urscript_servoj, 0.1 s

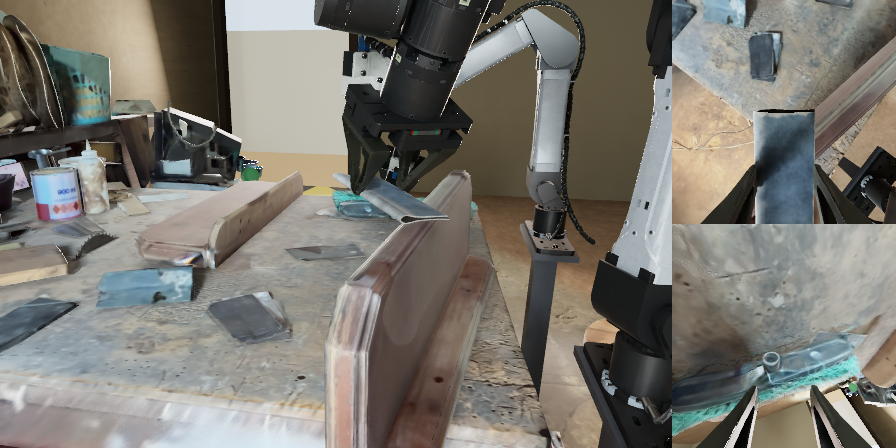R joints -2 91 60 -43 15 -89, 330 -337 90, 26 -28 -93, 96 -5 28, 48. L joints 23 85 89 -85 27 72, 280 318 249, 31 -35 -88, -78 -63 -3, 51. Camera 220 812 354, 20 -94 -29, -98 -21 0
servoj([-0.0349, 1.5960, 1.0506, -0.7441, 0.2678, -1.5537]) # right
rq_move(123) # right
servoj([0.4055, 1.4795, 1.5588, -1.4826, 0.4645, 1.2646]) # left
rq_move(117) # left

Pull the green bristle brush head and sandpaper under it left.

servoj([-0.0661, 1.6289, 0.9753, -0.6223, 0.2541, -1.5867]) # right
rq_move(146) # left
